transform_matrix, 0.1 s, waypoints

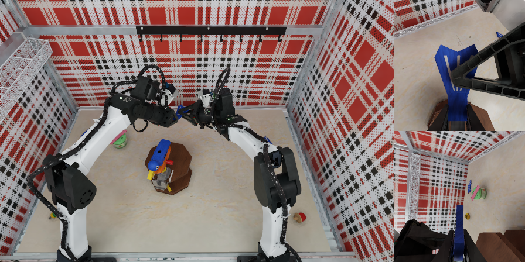R 482 -13 252, 37 90 -25, 11 -31 -95, 12. L 451 15 249, 43 -53 -73, -56 -79 24, 19. Camera -124 -61 876, 64 -1 -77, -1 -100 1
right matrix: 0.923 0.110 0.368 0.482 -0.321 -0.306 0.896 -0.013 0.211 -0.946 -0.247 0.252; gripper: 0.012
left matrix: 0.705 -0.565 0.430 0.451 -0.311 -0.790 -0.528 0.015 0.637 0.238 -0.733 0.249; gripper: 0.019

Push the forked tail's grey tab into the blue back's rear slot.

right matrix: 0.921 0.117 0.371 0.483 -0.323 -0.303 0.897 -0.014 0.218 -0.946 -0.242 0.253; gripper: 0.000
left matrix: 0.701 -0.568 0.431 0.451 -0.315 -0.789 -0.527 0.015 0.640 0.234 -0.732 0.249; gripper: 0.000
